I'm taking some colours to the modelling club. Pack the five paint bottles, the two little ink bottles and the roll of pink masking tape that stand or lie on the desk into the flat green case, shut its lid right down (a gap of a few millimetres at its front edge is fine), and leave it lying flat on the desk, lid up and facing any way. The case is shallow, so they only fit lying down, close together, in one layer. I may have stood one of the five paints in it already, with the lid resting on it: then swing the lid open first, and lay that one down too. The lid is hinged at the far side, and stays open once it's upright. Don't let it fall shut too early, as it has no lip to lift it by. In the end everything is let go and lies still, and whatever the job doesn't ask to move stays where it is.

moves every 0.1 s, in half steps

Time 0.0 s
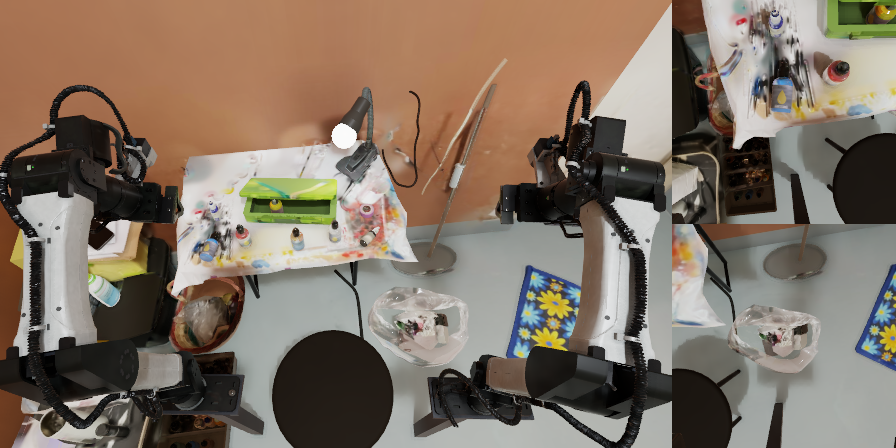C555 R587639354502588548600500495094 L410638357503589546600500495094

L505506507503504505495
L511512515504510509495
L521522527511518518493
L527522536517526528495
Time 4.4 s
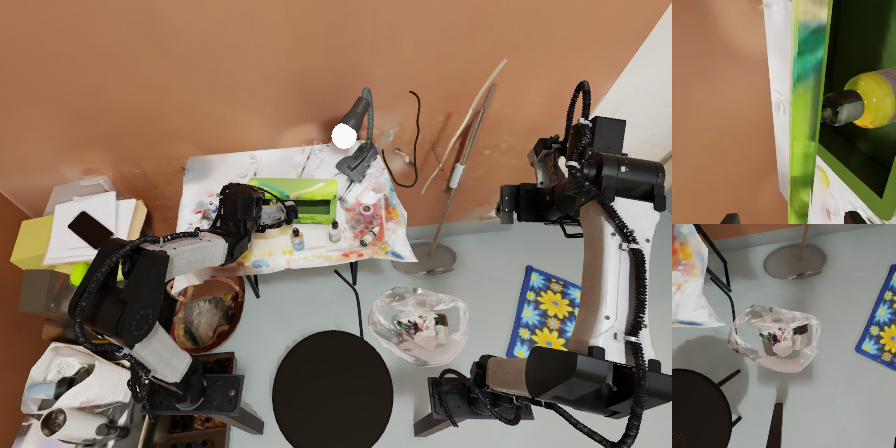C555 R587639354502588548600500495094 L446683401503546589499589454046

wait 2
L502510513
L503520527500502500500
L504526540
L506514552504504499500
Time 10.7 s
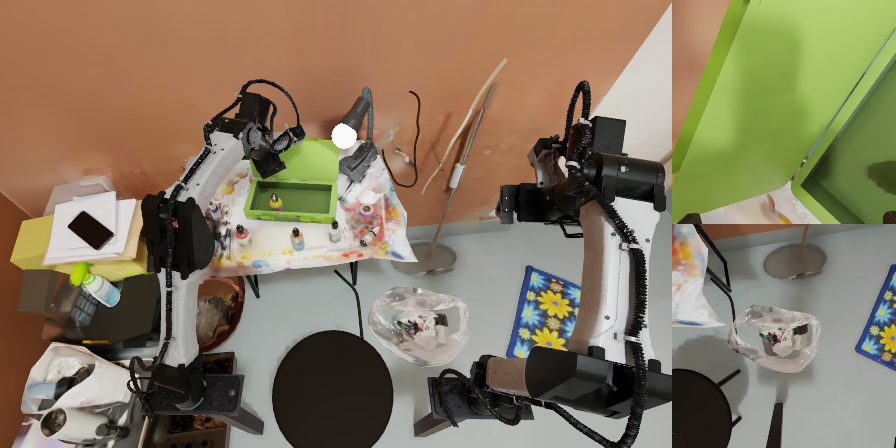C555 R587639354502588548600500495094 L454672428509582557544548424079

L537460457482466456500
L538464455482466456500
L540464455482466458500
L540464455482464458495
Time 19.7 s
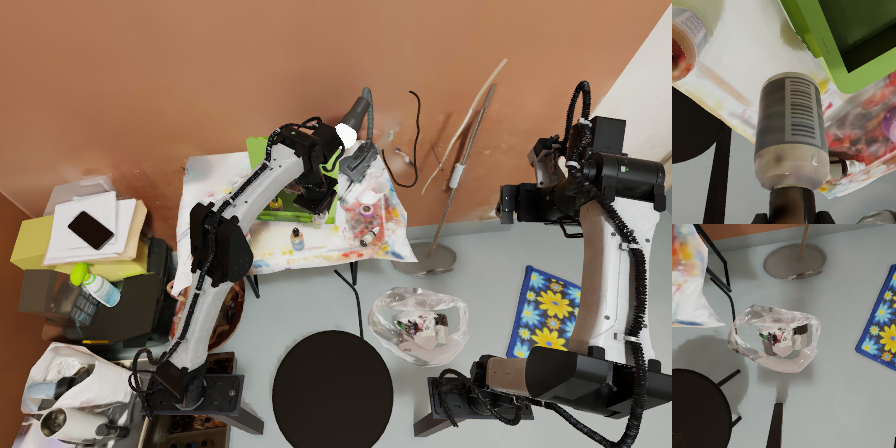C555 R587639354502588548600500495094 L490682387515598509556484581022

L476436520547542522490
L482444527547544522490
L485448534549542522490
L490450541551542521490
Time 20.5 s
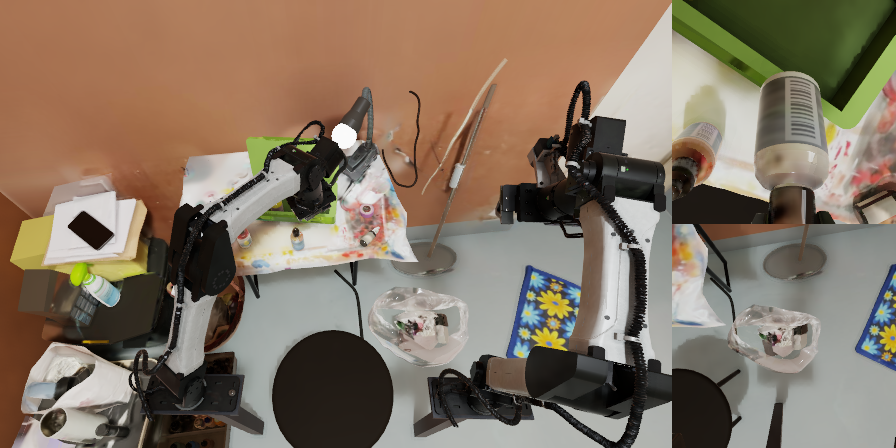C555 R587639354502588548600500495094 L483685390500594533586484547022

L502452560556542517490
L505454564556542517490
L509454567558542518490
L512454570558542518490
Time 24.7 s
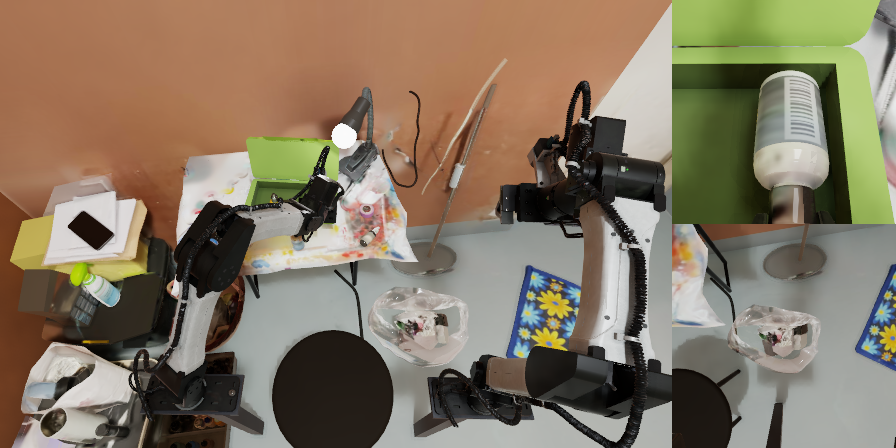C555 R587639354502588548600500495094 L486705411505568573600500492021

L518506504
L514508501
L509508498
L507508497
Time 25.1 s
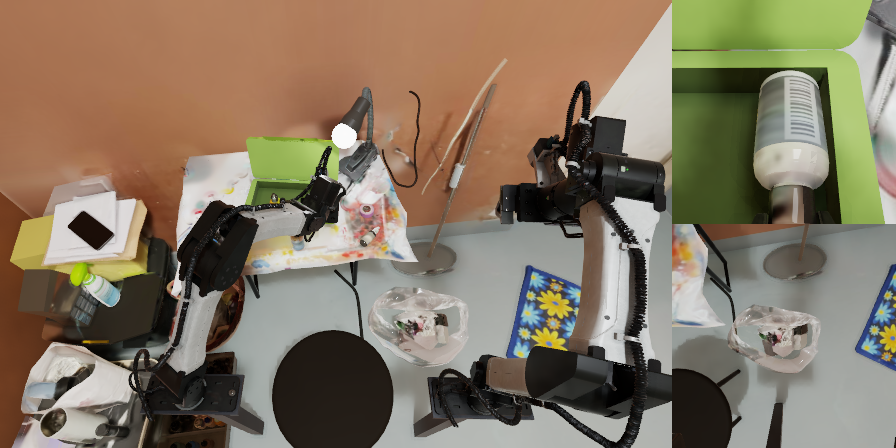C555 R587639354502588548600500495094 L488705412506567574600500492021

L501506496502498498514
L496506497502498498508
L497506495
L500510492
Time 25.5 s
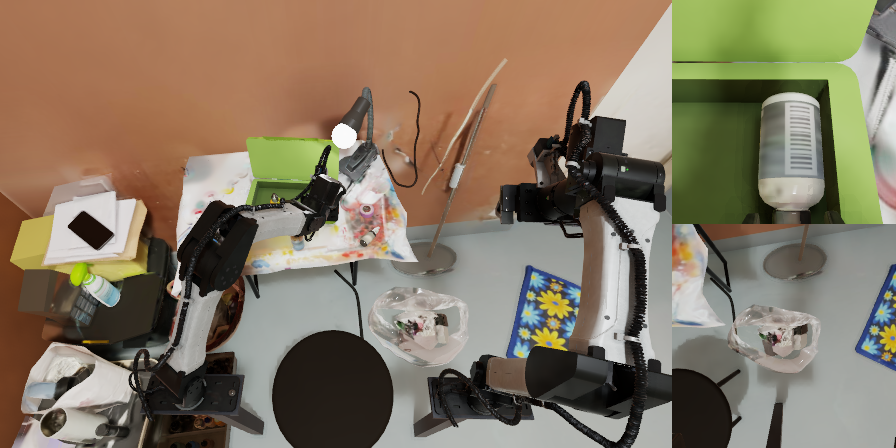C555 R587639354502588548600500495094 L488704414506565576600499493029

L497496483
L497478477
L490446467492496498500
L486412458489494496500
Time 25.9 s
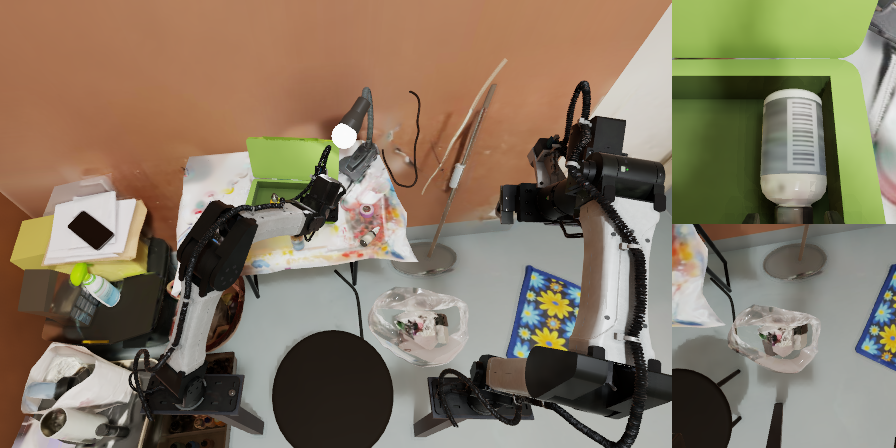C555 R587639354502588548600500495094 L487704412505567574600500494029

L477400461485484485500
L475400471481476474500
L468426475474468468500
L461460472466466469500
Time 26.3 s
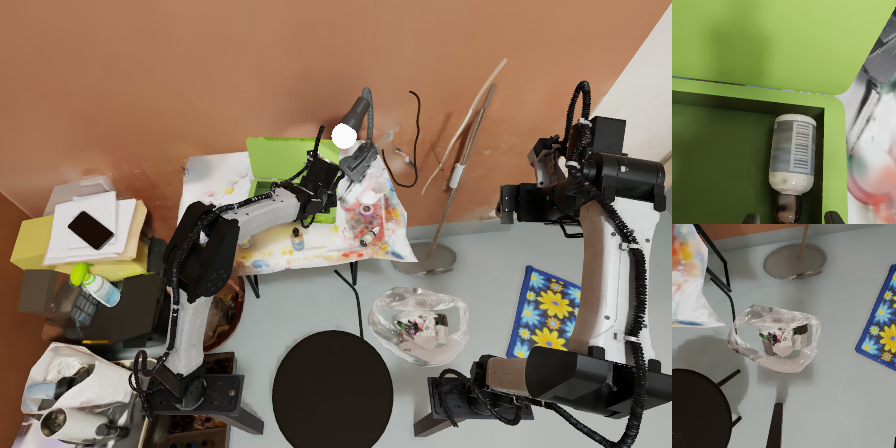C555 R587639354502588548600500495094 L486690412504569572599489504029

L453478468460466467500
L454480464460466467500
L459480463458466465500
L463480462458466465500
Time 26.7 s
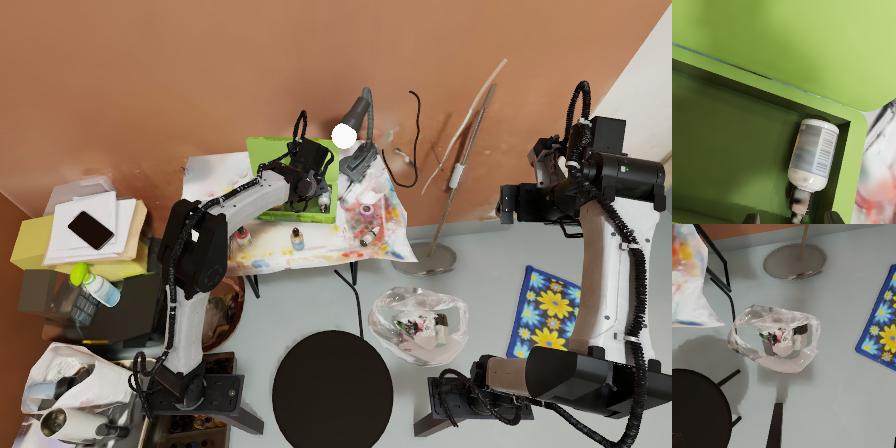C555 R587639354502588548600500495094 L479685413503577564594476524029

L463484460459466463500
L463494460456466465500
L464504456452466466505
L468504459452466466505
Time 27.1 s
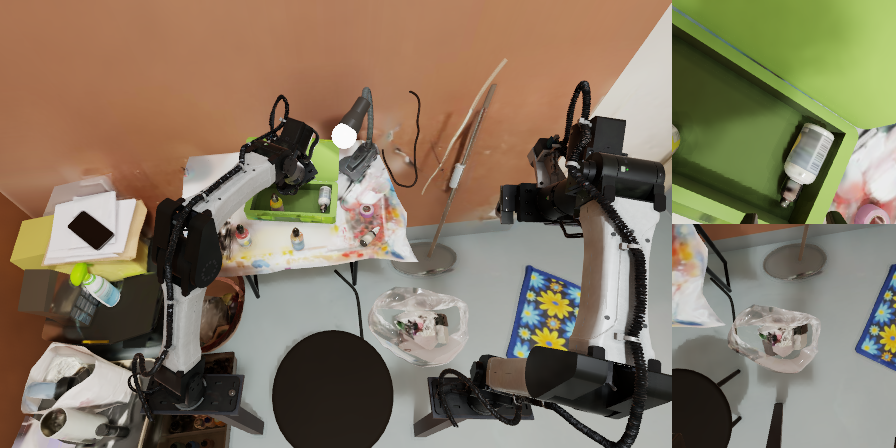C555 R587639354502588548600500495094 L474678413507582557585465540030

L470514457450468465507
L469524453448468467500
L469528451446468467506
L471524451448466467500
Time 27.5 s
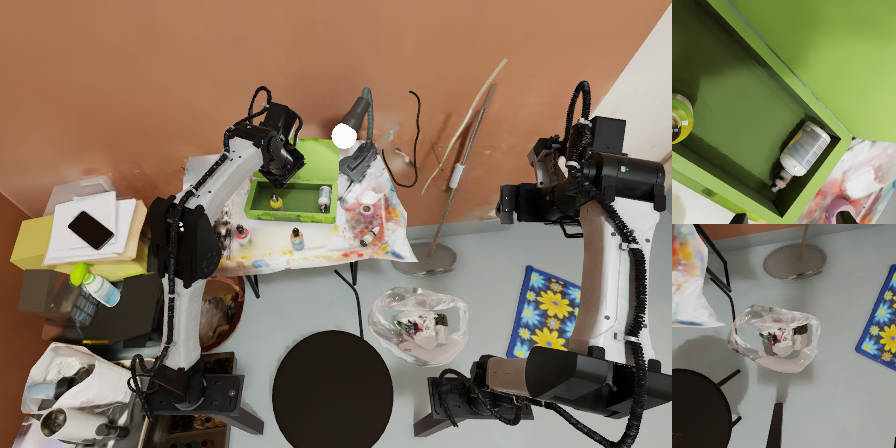C555 R587639354502588548600500495094 L468674414513588546568458560040

L473522452448466465505
L473522452448466465500
L475522452448468463506
L475524452448468463500
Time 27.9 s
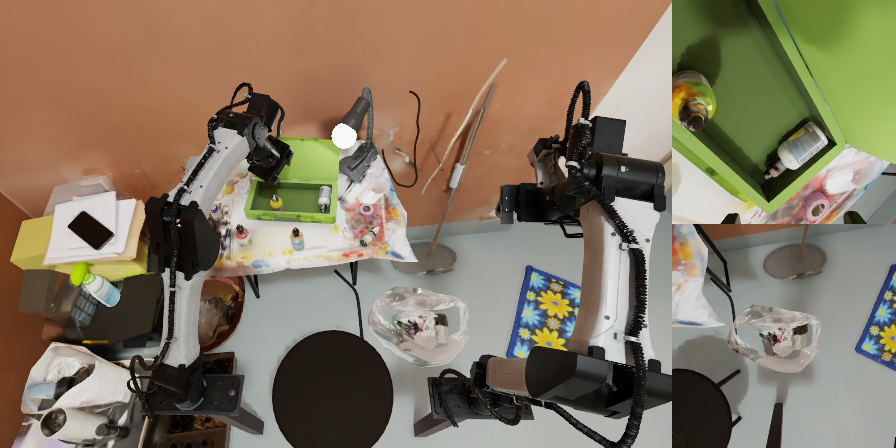C555 R587639354502588548600500495094 L462673414520591537550458576047

L477526451446468463506
L481526451446466463500
L483530452447466461505
L483532452447466461500
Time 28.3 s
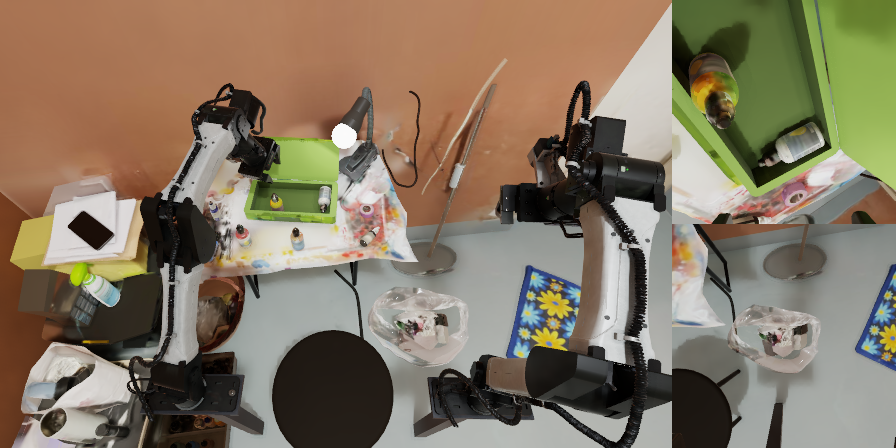C555 R587639354502588548600500495094 L456674414529591529530463588053

L485532454447466459500
L486532458449466459500
L488534459449466459500
L490534457451468459500
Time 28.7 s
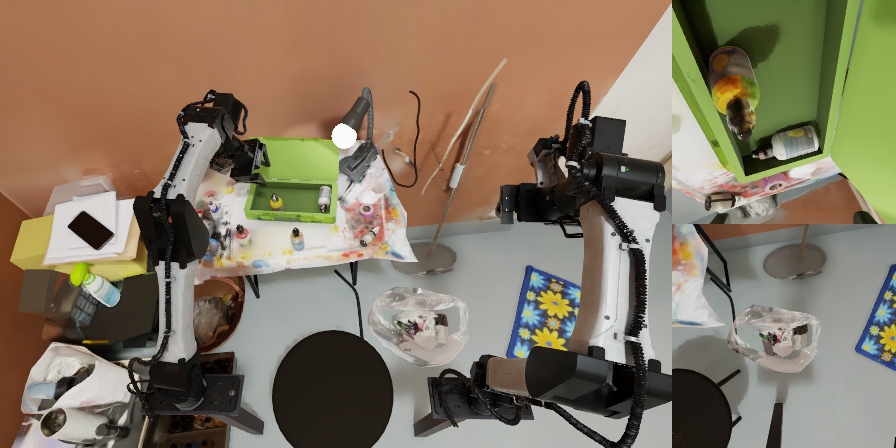C555 R587639354502588548600500495094 L451676414539589523509472596054

L500532457456476467500
L503538456457480469500
L507540456461484472500
L506544458460484474500
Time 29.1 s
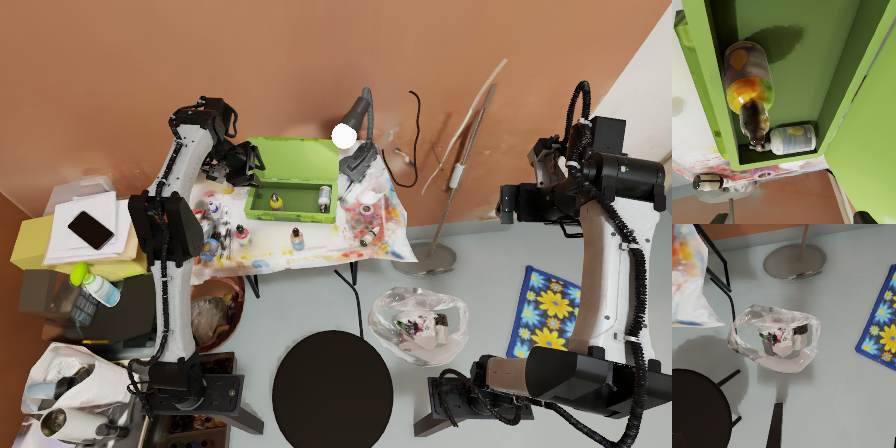C555 R587639354502588548600500495094 L448678413546587518497481598054

L504538462464484474500
L508526469472488478500
L508530469472490478500
L508526469472490478500
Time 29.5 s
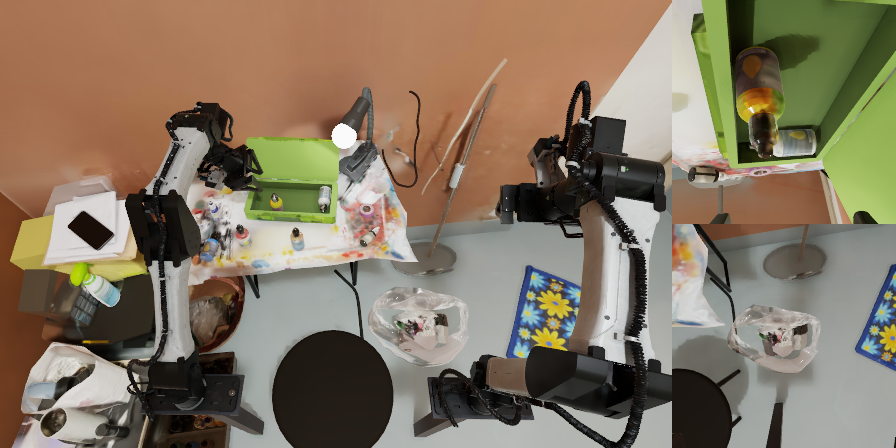C555 R587639354502588548600500495094 L447680413550585517490486599054

L506530469472488478500
L507530467471490480500
L511526467475494483500
L515516468478496485500
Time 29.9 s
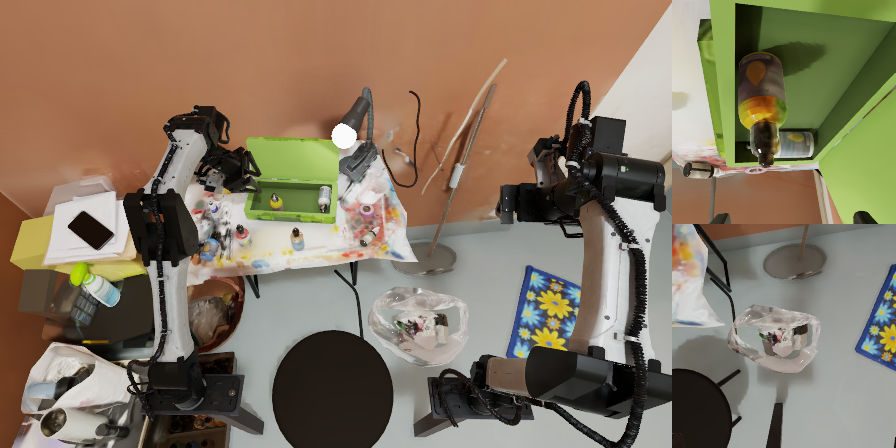C555 R587639354502588548600500495094 L446682413552584516486489598054

L517516469478498485500
L515518466478498487500
L515518466478498487500
L512518470480498490500
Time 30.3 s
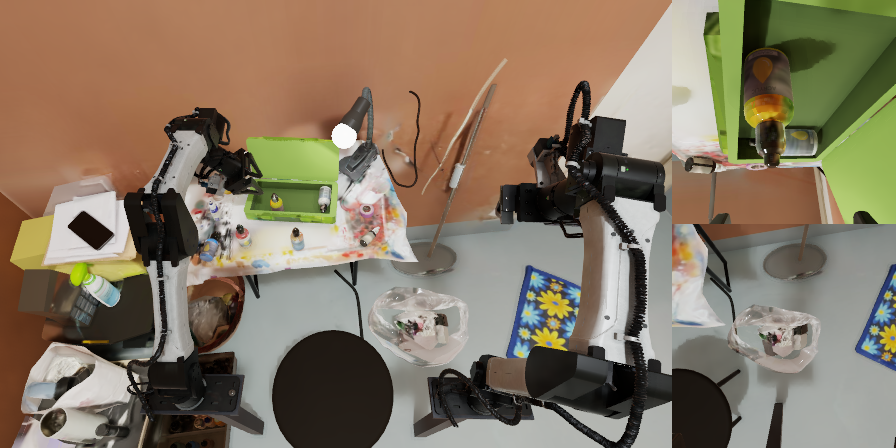C555 R587639354502588548600500495094 L447683412554583514486493599054

L509510475485498493500
L506506481489500496500
L503506486490500498500
L500502492
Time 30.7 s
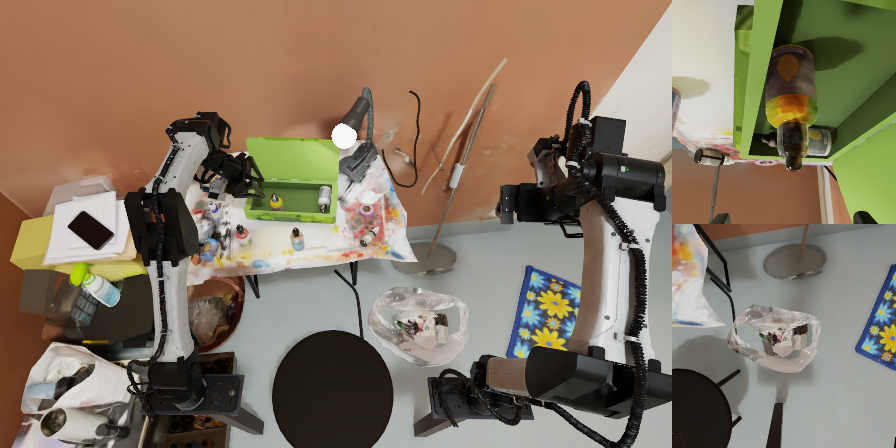C555 R587639354502588548600500495094 L448684409557582509485499599054

hold
L500496502
L499492506
L499492506
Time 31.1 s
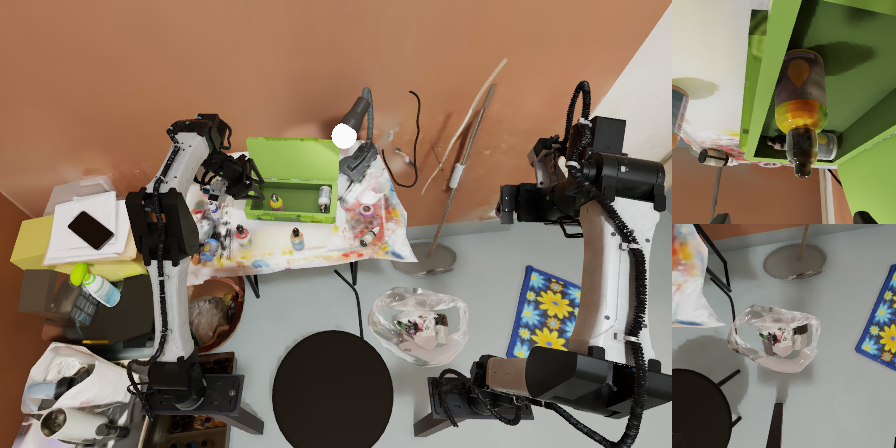C555 R587639354502588548600500495094 L448685409557582508485501599054

L499494506
L499498504
hold
hold
hold
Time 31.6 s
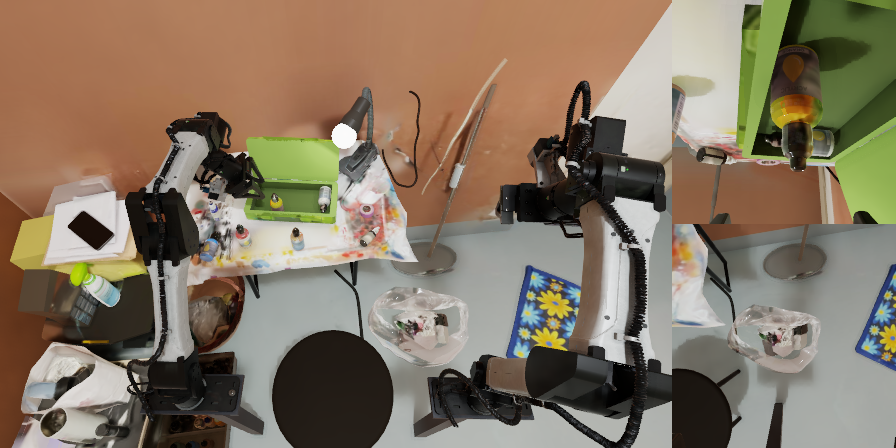C555 R587639354502588548600500495094 L448684409557582509485500599054

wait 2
L507512506
L515524507
L524538511
L530550514
L534558511
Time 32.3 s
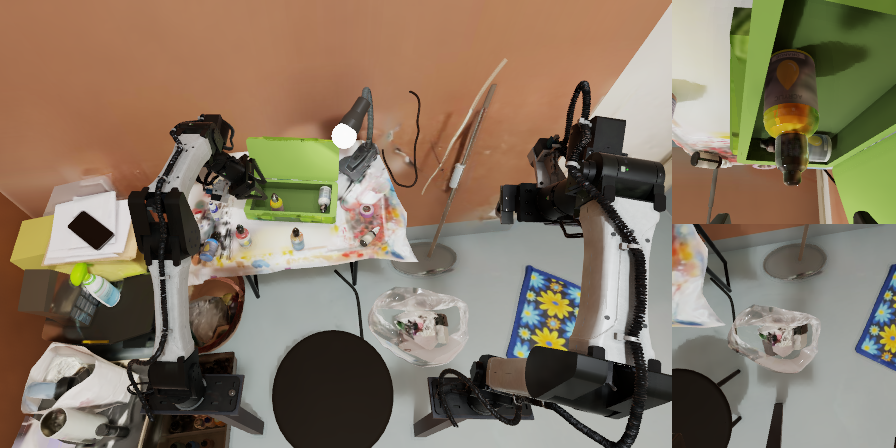C555 R587639354502588548600500495094 L450687410557582509484500599054

L534558511
L529548510
L522538511
L515528507
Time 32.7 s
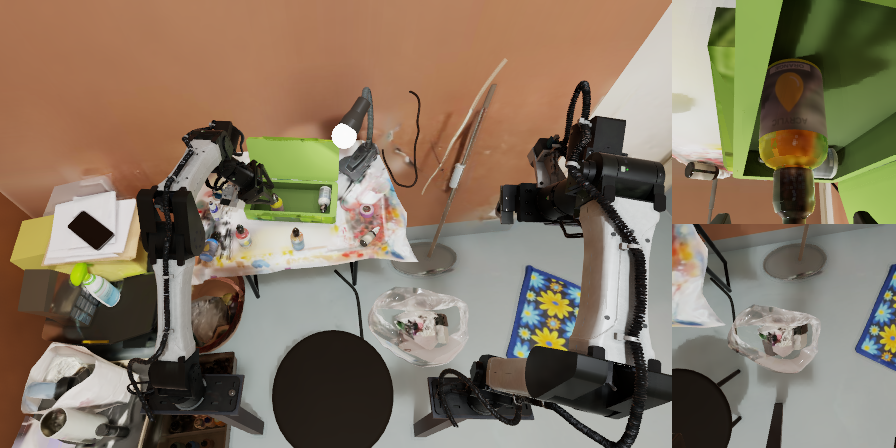C555 R587639354502588548600500495094 L454692411557582509485500599054

L511522506
L507520504502500502493
L506520501502500502493
L506520499500500502486
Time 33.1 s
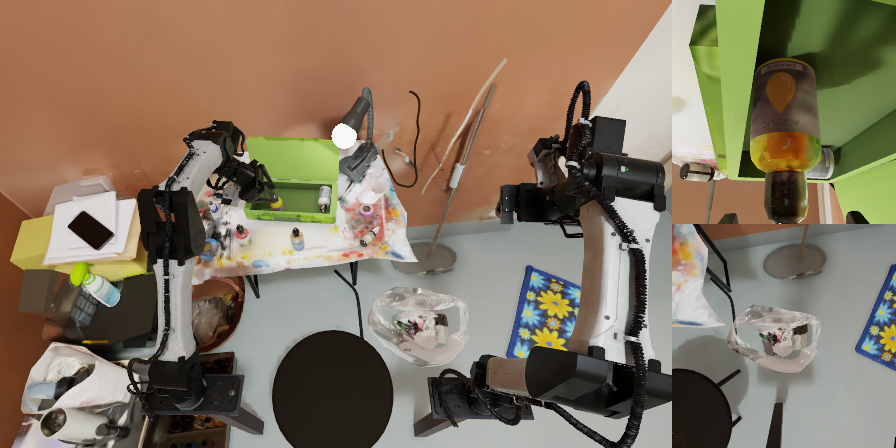C555 R587639354502588548600500495094 L454693412557581510484499599045

L507518497500500502486
L506510499502500502486
L504506501502500502486
L500500502502500502486
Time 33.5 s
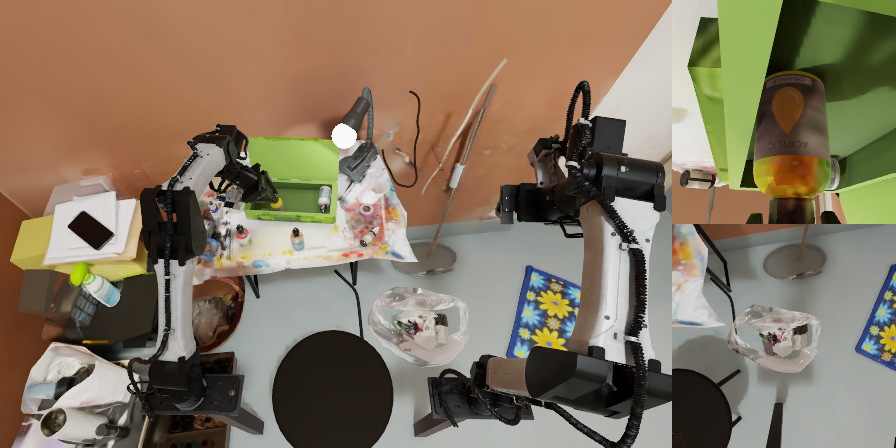C555 R587639354502588548600500495094 L455696411557582509484500599025

L498496502502500502486
L498496502502500500486
L498496502502500500486
L498496502502500500493
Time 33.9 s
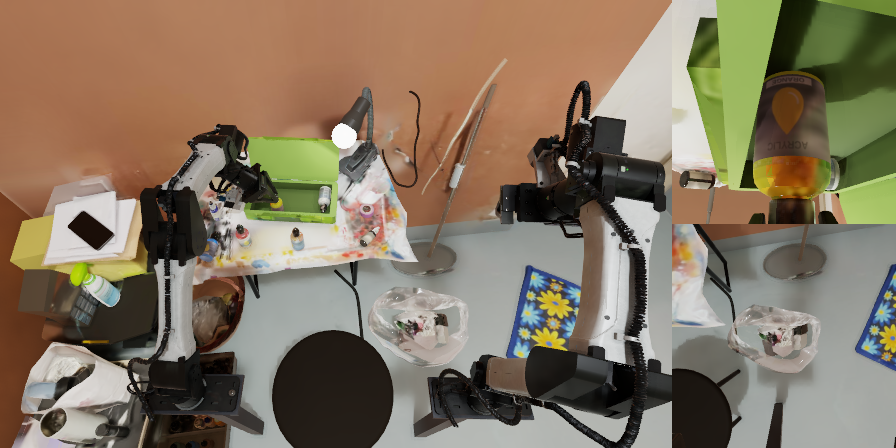C555 R587639354502588548600500495094 L455696411557582509484500599024

L498496500502500500493
L498476500500500500493
L498456500
L497420495504504503490
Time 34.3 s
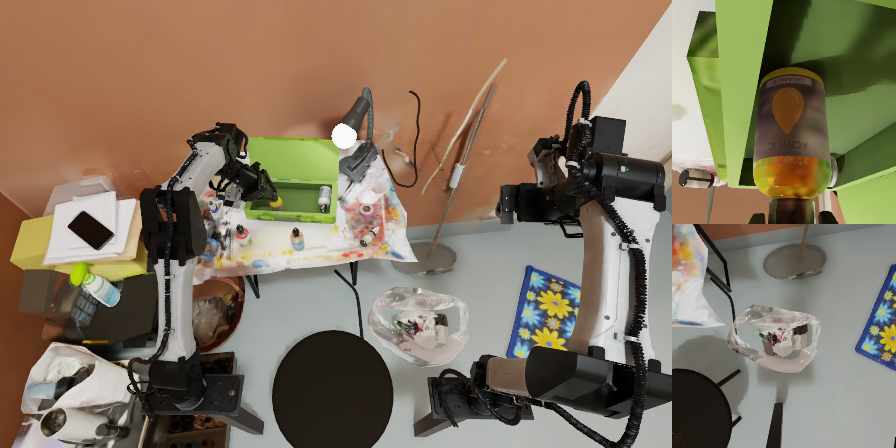C555 R587639354502588548600500495094 L455693412556582510484499599024

L498392487504506503490
L501402465506516511490
L503426445509528518490
L507460436509538524490
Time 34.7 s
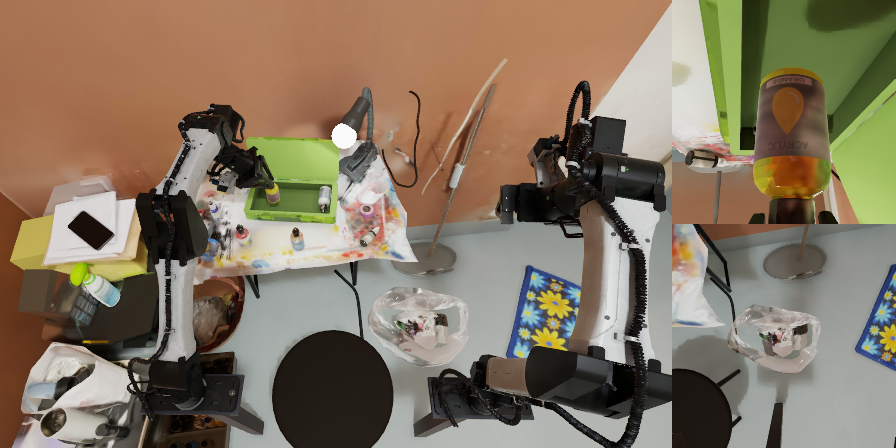C555 R587639354502588548600500495094 L455682411552585511490493599024

L510456443519542528490
L511450455527544528490
L510450463531544527490
L508456473531544527490
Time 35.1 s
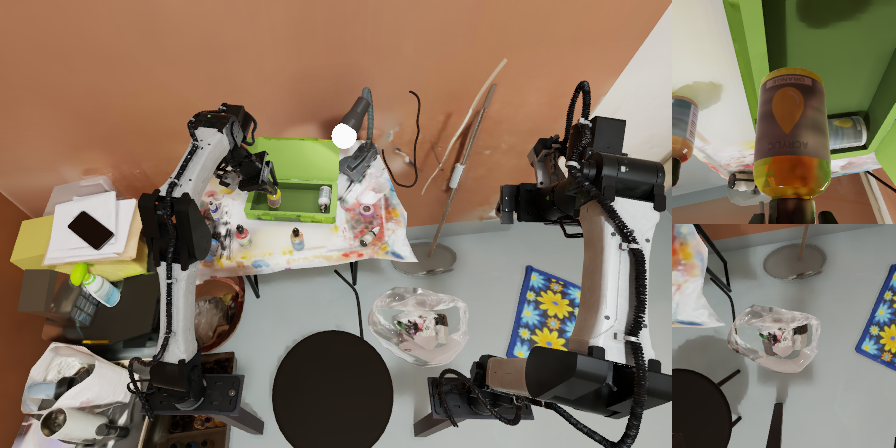C555 R587639354502588548600500495094 L457681406543590509509486599024

L508464479533544529490
L508468489535546528490
L512470492535546528490
L512466500540546526490
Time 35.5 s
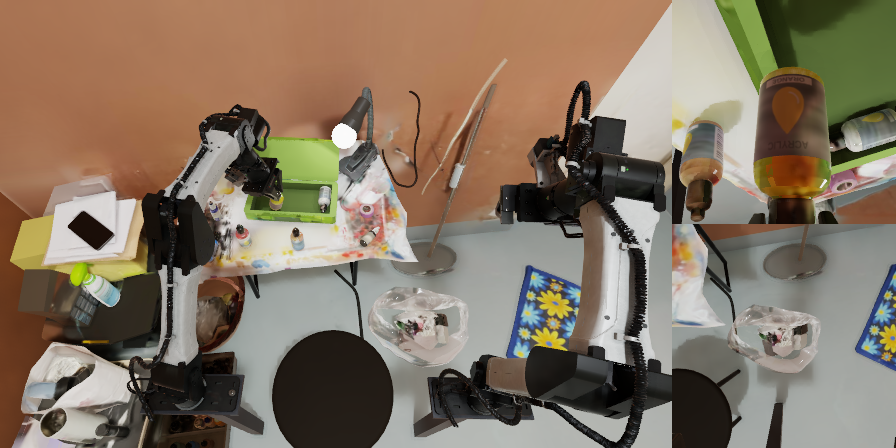C555 R587639354502588548600500495094 L460682402532594509534480592024

L513466507542546527490
L513466509542546527490
L514464513543546527490
L513466515543546527490
